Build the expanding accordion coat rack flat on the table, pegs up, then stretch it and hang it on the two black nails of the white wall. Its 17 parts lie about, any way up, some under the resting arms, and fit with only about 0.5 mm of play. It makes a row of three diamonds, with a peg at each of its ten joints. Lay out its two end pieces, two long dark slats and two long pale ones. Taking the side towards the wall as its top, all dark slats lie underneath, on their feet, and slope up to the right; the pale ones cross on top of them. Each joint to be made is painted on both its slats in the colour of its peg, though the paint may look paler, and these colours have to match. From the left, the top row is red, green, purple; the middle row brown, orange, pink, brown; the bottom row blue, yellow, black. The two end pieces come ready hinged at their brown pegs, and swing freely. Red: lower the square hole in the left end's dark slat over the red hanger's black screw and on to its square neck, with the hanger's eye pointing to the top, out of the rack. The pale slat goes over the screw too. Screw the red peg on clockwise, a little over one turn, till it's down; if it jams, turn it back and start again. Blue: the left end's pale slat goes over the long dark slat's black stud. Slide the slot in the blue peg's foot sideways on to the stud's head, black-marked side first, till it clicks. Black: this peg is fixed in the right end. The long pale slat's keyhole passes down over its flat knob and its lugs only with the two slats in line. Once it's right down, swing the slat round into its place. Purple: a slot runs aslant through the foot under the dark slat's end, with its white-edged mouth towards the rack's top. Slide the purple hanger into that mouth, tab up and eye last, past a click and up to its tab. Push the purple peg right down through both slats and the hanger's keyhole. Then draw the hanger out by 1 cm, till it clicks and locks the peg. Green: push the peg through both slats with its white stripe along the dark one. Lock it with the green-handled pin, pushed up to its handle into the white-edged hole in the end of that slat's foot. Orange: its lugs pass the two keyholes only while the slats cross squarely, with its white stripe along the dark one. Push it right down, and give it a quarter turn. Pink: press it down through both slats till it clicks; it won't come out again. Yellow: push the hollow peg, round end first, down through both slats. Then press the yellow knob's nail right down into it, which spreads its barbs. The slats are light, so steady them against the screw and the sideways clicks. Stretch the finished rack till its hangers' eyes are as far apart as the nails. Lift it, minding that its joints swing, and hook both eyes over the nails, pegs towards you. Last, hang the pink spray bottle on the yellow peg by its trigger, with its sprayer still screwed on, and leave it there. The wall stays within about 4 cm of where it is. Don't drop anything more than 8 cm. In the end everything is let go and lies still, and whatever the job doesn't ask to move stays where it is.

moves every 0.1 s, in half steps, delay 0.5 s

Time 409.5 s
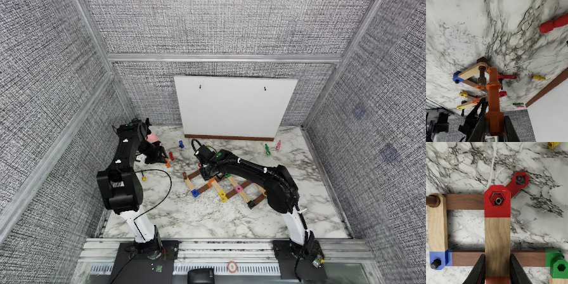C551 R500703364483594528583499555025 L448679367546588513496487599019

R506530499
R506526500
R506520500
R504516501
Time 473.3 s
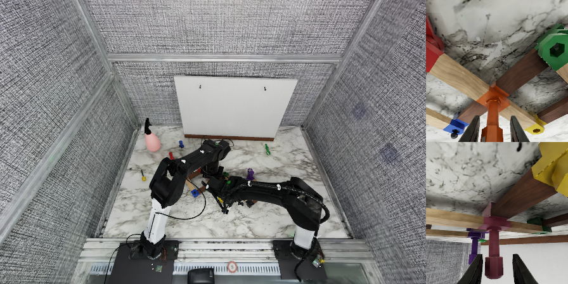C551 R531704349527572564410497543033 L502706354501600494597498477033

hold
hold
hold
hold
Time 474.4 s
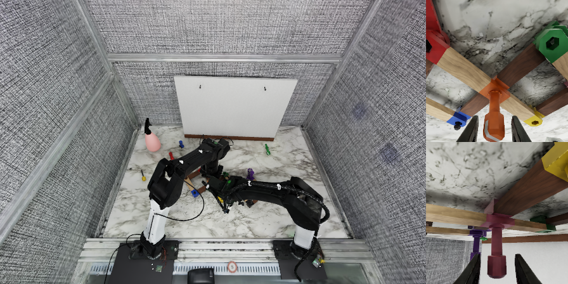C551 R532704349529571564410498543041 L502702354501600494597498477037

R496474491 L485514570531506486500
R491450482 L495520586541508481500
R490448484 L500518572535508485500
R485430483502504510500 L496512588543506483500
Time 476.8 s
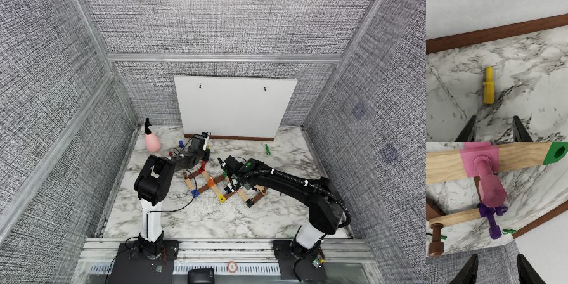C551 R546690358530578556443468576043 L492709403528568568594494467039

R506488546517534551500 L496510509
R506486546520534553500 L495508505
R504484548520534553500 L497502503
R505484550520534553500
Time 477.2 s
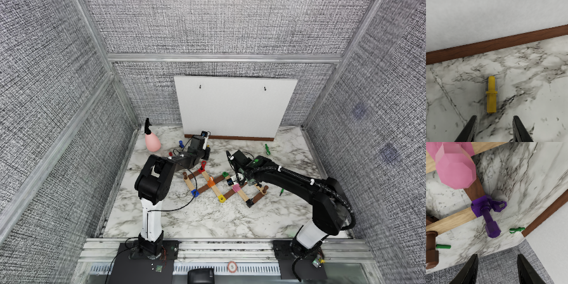C551 R553690363527580554465456583043 L492707406529563572594496466039

R503482553522534552500
R505482552522534552500
R505480552524534554500
R506476556526534553500
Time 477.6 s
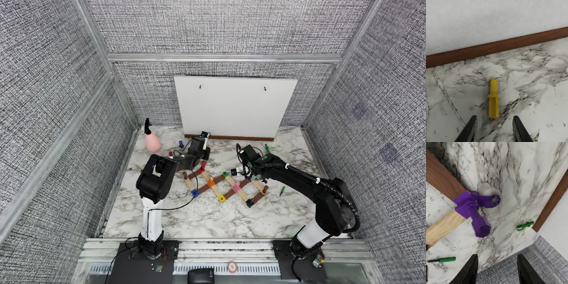C551 R559691368524582553488449585043 L492708407528562574594498467039

R504474557526534553500
R503472561528532553500
R506472563528532553500
R508474562528532553500
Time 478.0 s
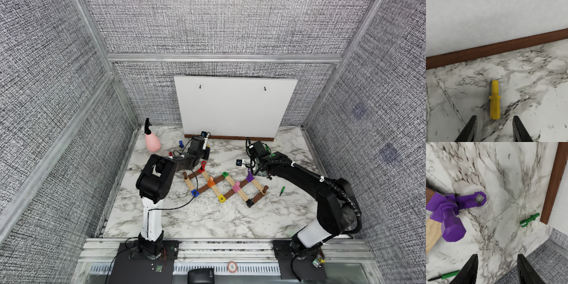C551 R566692375519583553518444581043 L491708407527561574594498467039

R508472564528532553500
R508474564530532552500
R509478566530530552500
R509484566529530550500
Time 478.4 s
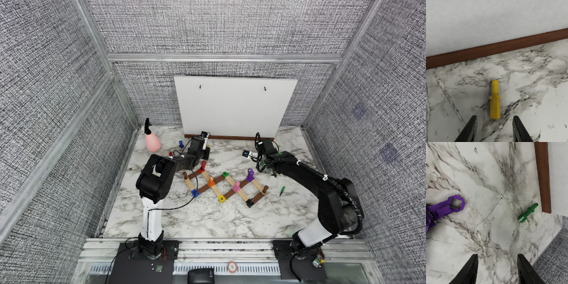C551 R573693380514582556544444571043 L491708407527561574594498467039

R509490568529530550500
R509496568529530550500
R511502567529528550500
R511502567532528552500
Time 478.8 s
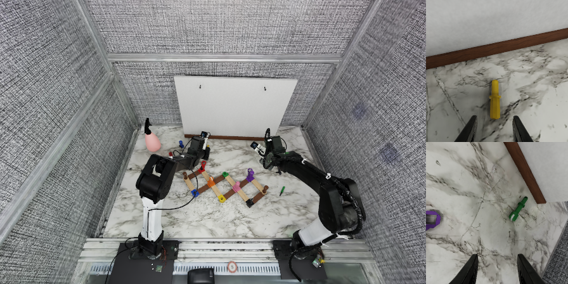C551 R580692386510579561566449555043 L491708407527561574594498467039

R509504568534528551500
R507506566536528551500
R502506564537524548500
R500502558536522544500
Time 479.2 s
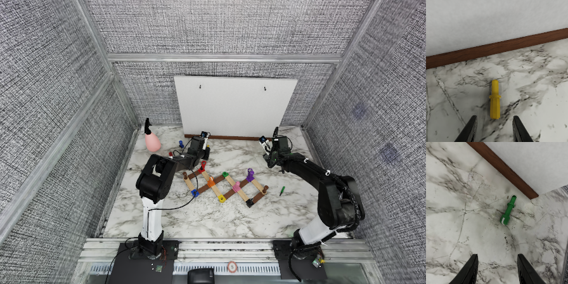C551 R586695391507575565584460537043 L491708407527561574594498467039

R497494552537518538500
R491478546532510529500
R490476542531506525500
R492476539528506522500
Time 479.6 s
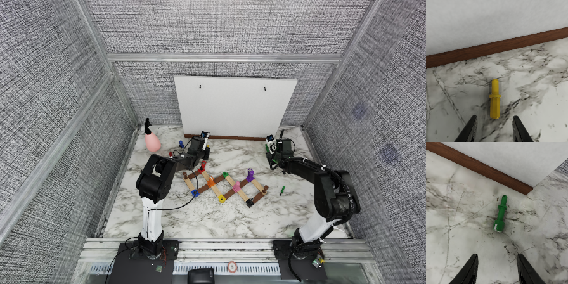C551 R591703396505571570595475519044 L491708407527562574594498467039

R492486535526506520500
R491490531522504521500
R493490531521504519500
R495488530523504519500
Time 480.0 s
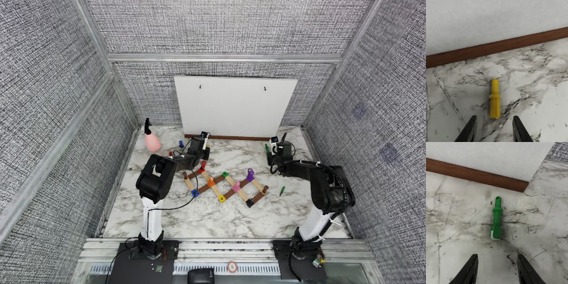C551 R592707399503566575599486508044 L491708407527562574594498467039

R493486529523504517500
R490482525520500513500
R489476523517498510500
R489472521517498508500
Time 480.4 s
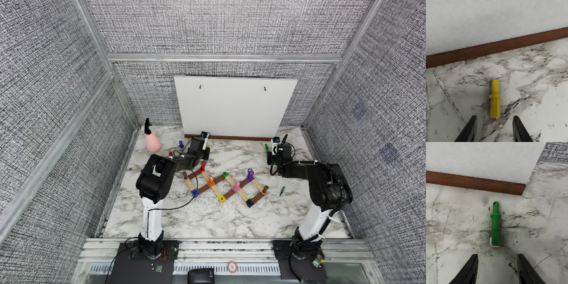C551 R593709401503563578600493503044 L491708407527562574594498467039

R489474521516496506500
R488476519516496506500
R490478517514496505500
R493484514509498504500
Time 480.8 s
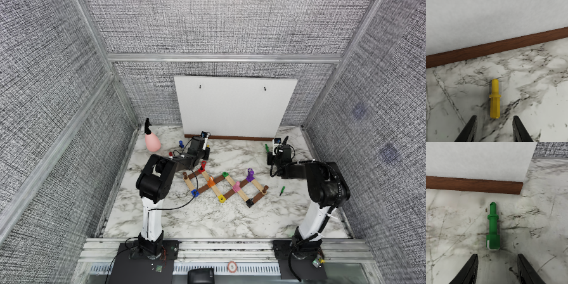C551 R594711402502561579600497500044 L491708407527562574594498467039

R494490508507498502500
R497494505
R499498502
hold
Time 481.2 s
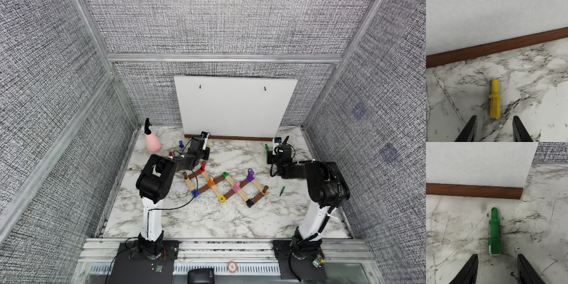C551 R593709403501557582600499500044 L491708407527562574594498467039

hold
hold
hold
R501520504498498499495 L503516505500498500495
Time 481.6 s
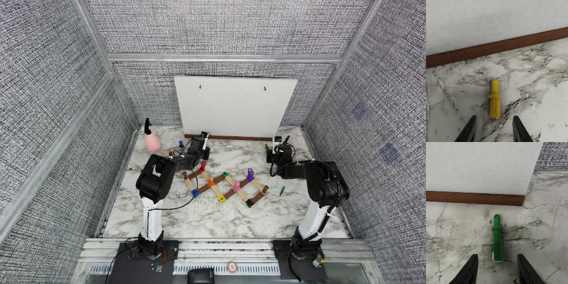C551 R592707404499555584600500501044 L491708407527562574594498467039

R500534506498498499495 L506530509500498500495
R500542508 L509540512
R502530514500496500500 L510548514
R503514518 L508542516
R501502520506498499500 L511528518504496499500
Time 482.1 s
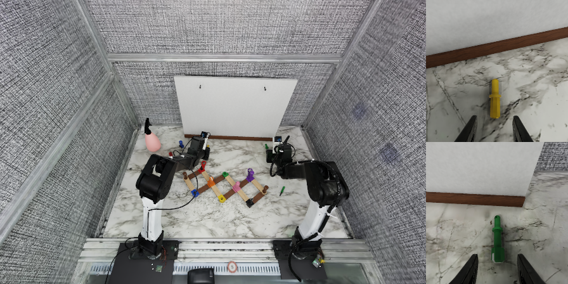C551 R592708405499555584600500501042 L491708407527562574594498467038

R500496523508498498500 L511518520506496499500
R498488523508498498500 L511508520506496499500
R498490523508498498500 L507508521506496499500
R498492523508498498500 L506508523506498499500
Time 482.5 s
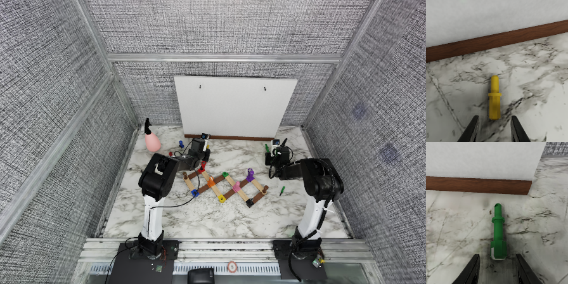C551 R592717404498558581600501502040 L491714407527563573594498467035

R498496523508498498500 L506512525506498499500
R499494519506498499500 L507512521
R500492515 L507508519
R499494511 L506502517
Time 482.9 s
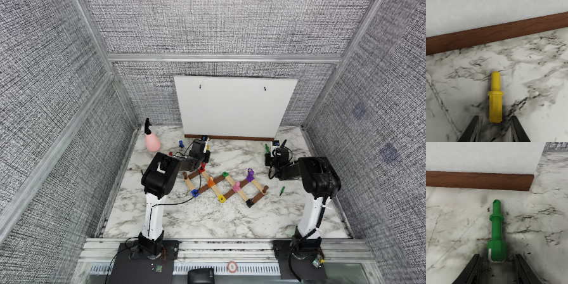C551 R592719405498558582600501502040 L491717408526563573595498468035

R499494511 L506500517
R499494511 L506500515
R500494508 L506500515
R499494504 L505502511
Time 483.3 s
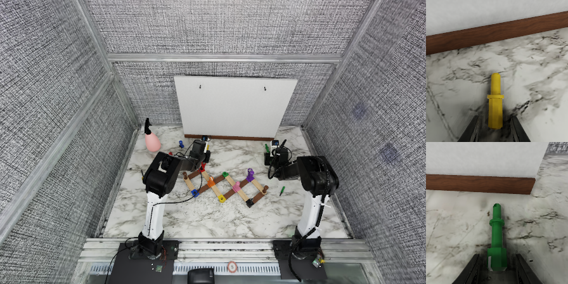C551 R592719407498556583600501502040 L492719408526563573595498468035

L502502508
hold
hold
hold
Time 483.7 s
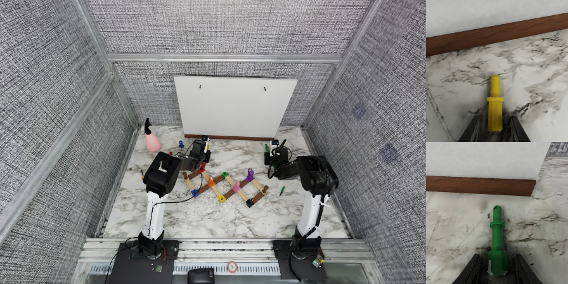C551 R592719408498555583600501502040 L492719410526562574595498468035

hold
hold
R500500500500500500493 L501500498498500499493
R500498500500500500493 L501500498498500499493
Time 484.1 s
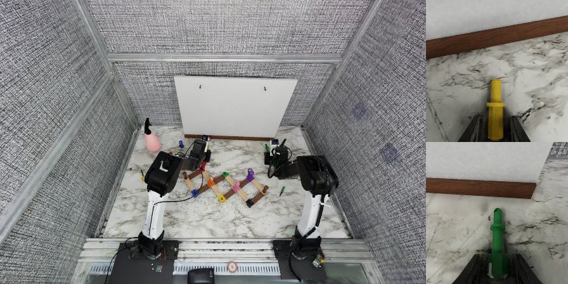C551 R592719408498555583600500503040 L492719411526562574595498469035

R500498500500500500486 L501500498498500500486
R500498500500500500486 L501502498498500500486
R500498500500500500486 L500502498498500500487
R500498500500500500487 L497504497498500500490
R500498500502500500489 L499504496498500500491
R500498500502500500489 L499504496498500500492
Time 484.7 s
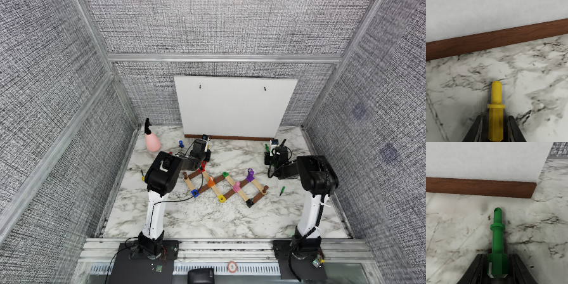C551 R592719408498556583600500503031 L492719411526561575595498469026

R500498500502500500493 L499504496498500500495
R500498500502500500493 L499504496498500500495
R500498500500500500493 L499504496
L499504496
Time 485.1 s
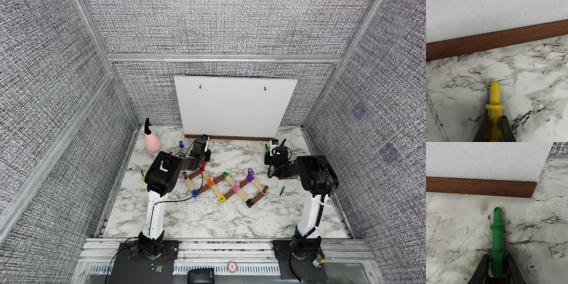C551 R592719408498556583600500503019 L492718411526561575595498469014

L499504496
L500504498
hold
hold
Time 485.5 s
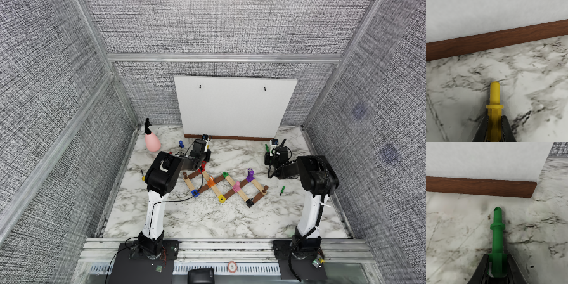C551 R592719408498556583600500503019 L492718411526561575595497469014

L500502498
hold
L500504498
L500504498
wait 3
L500502498498500500514
L500502498500500500511
L500500498500500500507
L501494504
L501494504
L501494504
L503496503
L503498503
